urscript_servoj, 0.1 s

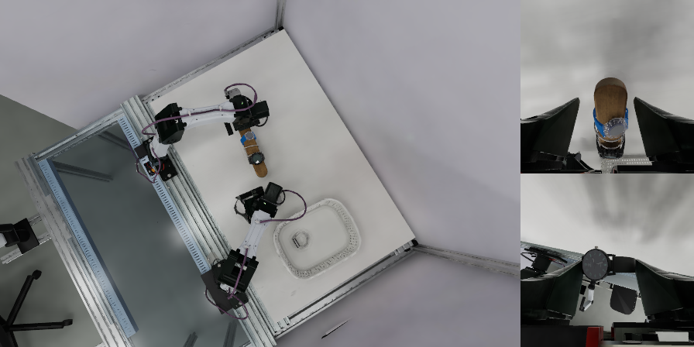R joints 35 110 72 -52 -23 44, 208 -53 55, -21 33 -92, -18 -94 -29, 75. L joints -13 117 95 -71 -15 -94, 372 231 85, 2 25 -97, 99 -15 -2, 83. Camera 246 -106 1397, 7 10 -99, 86 -51 1
servoj([0.6031, 1.9131, 1.2563, -0.9080, -0.4025, 0.7638]) # right
rq_move(30) # right
servoj([-0.2257, 2.0335, 1.6498, -1.2383, -0.2594, -1.6442]) # left
rq_move(5) # left

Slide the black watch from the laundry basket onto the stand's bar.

servoj([0.5856, 1.8392, 1.2491, -0.7915, -0.3953, 0.5462]) # right
rq_move(73) # right
servoj([-0.2191, 2.0529, 1.6511, -1.2121, -0.2592, -1.6371]) # left
rq_move(1) # left
